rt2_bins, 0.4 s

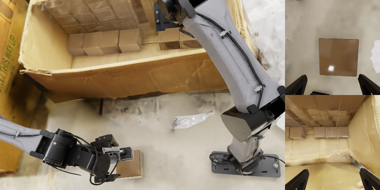R 317 -148 361, 58 0 -82, 1 -100 1, 91. L -24 92 102, 9 -30 -95, -98 -17 -4, 92. Camera -115 -204 853, 38 27 -88, 10 -96 -25

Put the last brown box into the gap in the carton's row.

0 128 128 128 128 128 128 1 128 128 127 127 128 127 0
